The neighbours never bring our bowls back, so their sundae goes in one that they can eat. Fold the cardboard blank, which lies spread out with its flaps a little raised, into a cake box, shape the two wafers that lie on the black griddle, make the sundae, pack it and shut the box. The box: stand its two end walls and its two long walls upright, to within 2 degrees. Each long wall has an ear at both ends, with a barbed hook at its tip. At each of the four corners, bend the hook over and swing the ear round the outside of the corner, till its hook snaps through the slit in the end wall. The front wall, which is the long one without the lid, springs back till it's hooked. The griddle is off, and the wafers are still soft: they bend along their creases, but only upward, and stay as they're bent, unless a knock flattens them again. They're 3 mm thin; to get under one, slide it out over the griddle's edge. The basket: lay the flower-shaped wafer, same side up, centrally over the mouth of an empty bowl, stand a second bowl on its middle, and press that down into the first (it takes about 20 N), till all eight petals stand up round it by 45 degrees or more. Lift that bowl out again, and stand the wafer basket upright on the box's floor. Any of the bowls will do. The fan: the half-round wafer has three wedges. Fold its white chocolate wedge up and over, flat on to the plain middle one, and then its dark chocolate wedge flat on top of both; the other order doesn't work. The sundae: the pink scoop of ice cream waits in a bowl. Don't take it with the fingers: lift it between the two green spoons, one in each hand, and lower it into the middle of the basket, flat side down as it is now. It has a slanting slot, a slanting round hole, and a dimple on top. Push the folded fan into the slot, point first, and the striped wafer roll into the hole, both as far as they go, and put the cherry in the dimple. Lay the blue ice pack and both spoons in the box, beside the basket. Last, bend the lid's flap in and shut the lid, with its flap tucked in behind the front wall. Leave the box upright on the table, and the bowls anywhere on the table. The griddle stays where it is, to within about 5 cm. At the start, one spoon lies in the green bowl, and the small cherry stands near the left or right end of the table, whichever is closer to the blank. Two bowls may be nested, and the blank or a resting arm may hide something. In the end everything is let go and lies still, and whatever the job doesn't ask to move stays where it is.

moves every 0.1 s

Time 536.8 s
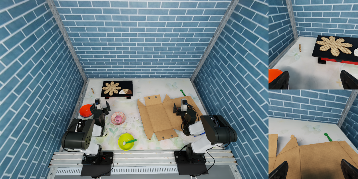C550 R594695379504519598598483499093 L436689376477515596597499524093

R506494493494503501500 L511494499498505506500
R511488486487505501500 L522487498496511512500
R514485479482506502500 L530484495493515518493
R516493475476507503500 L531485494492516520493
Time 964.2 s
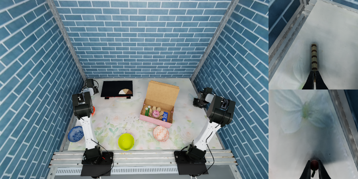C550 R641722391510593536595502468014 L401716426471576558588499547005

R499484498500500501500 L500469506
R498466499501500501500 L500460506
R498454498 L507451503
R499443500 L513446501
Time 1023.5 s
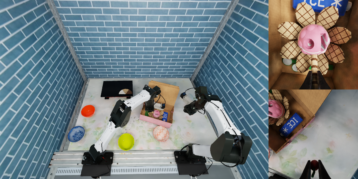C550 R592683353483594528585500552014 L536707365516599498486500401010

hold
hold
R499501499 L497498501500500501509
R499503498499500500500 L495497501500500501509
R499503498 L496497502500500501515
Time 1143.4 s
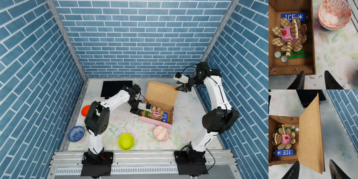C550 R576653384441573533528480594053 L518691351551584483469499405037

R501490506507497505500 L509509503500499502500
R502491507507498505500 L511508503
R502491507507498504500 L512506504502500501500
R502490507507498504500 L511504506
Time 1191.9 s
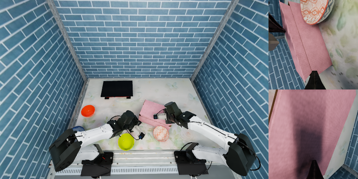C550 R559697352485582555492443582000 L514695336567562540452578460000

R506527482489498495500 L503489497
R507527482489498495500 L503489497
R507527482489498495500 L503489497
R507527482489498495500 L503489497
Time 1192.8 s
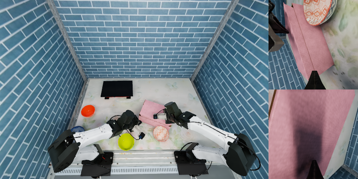C550 R559697352485582556493443582000 L515693336568561540452579461000

R507526483489498495500 L501498498
R507526482489498495500 L501499498
R507526482489498495500 L501498499
R507526482489498495500 L501498499
R507526482489498495500 L501498499
R507525482489498495500 L501498499
R507525482489498495500 L501498499
R507525482489498495500 L501498499
R507525482489498495500 L501498500
R507526482489498495500 L500498500
R507526482489498495500 L500498500
R507526482489498495500
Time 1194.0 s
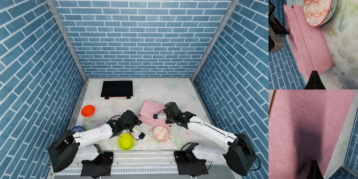C550 R559697352485581556493443582000 L515693335568562540452578461000

R507526482489498495500
R507525482489498495500
R507528481488498495500
R507529480488497494500
R504519487492498497500
R502508494496499499500
R501504496498499499500
R500501498499499500500
R500493495
R500485493498499499500
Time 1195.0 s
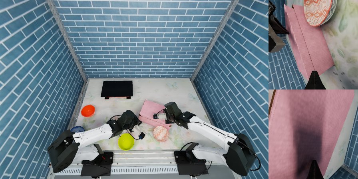C550 R559697352485582556493443582000 L515693335568561540452579461000

R499477492
R497469494
R495473492498505500514
R496482487495511499509
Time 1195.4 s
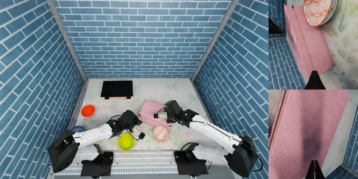C550 R558690349485583553493446584007 L515693335568561540452579461000

R497491482492517498513
R501498479490522497506
R504500478490525496514
R506499478491527496510
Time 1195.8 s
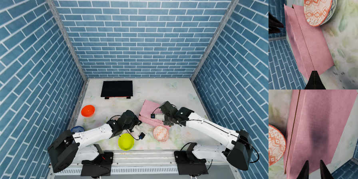C550 R555690342496589545505455589023 L515693335568561540452579461000

R506498478492528496515
R505497478492528496510
R505501480493524497510
R505504483494521497505
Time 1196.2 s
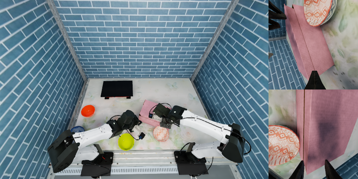C550 R554690335507593536524464590038 L515693335568561540452579461000

R507511489497514497500
R506513494499509498500
R504512498501505499500
R503512499501502498500
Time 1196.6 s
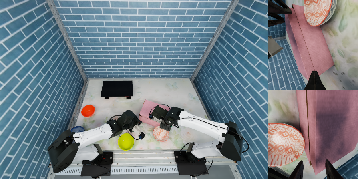C550 R556694333513594531532466588039 L515693335568561540452579461000

R501509501
R499508502
R500509501
R500506501
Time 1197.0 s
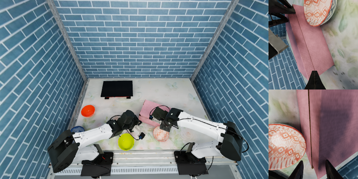C550 R556697333513594532533466588039 L515693335568561540452579461000

R500504501
R499499504503500500500
R498494507504500501500
R498494507504500501500
R499495506504500501500
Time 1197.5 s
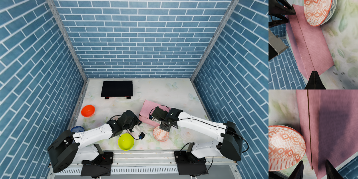C550 R556697333512594532533465588039 L515693335568561540452579461000

R500495505503500500500
R500495505503500500500
R501495504503500500500
R500495504
R500495504
R500495504
R501495504
R501495504
R501495504
R500495504
R500495503
R501495504
R501495504
R501495504
R500495504
R501495504
R501495504
R501495504
R500495504
R500495503
R500496503
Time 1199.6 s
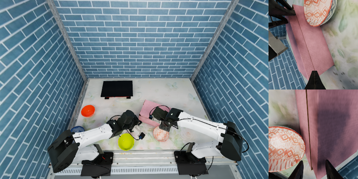C550 R556696333512594533533465588039 L515693335568561540452579461000

R500496503
R500496503
R501497505
R502498507
R502500509
R503501510
R503501507
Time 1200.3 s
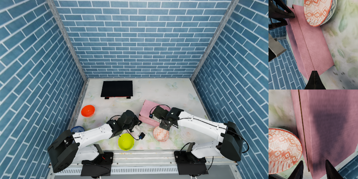C550 R556696336511593535534464587039 L515693335568561540452579461000

R502501504
R502504502
R502507501
R503509499499499498500
